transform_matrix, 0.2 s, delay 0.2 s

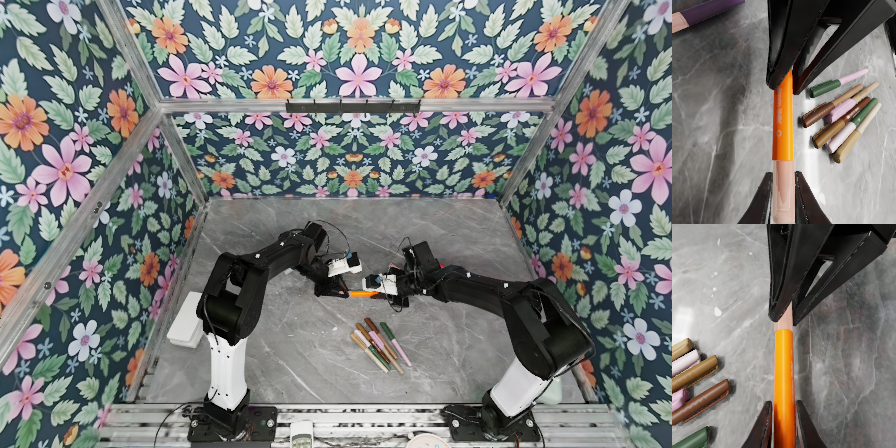R 311 -48 77, 16 70 -69, 97 1 24, 20. L 313 38 78, -20 -68 -70, -95 -2 30, 14. Camera -113 57 903, 64 1 -77, 0 -100 -1
right matrix: -0.177 0.971 0.158 0.311 0.709 0.015 0.705 -0.048 0.682 0.237 -0.692 0.077; gripper: 0.020
left matrix: 0.216 -0.955 -0.204 0.313 -0.732 -0.021 -0.680 0.038 0.646 0.296 -0.704 0.078; gripper: 0.014

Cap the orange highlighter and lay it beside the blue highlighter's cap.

right matrix: -0.129 0.977 0.171 0.315 0.747 -0.017 0.664 -0.061 0.652 0.213 -0.728 0.071; gripper: 0.042
left matrix: 0.231 -0.954 -0.191 0.317 -0.751 -0.050 -0.658 0.048 0.618 0.295 -0.728 0.073; gripper: 0.000
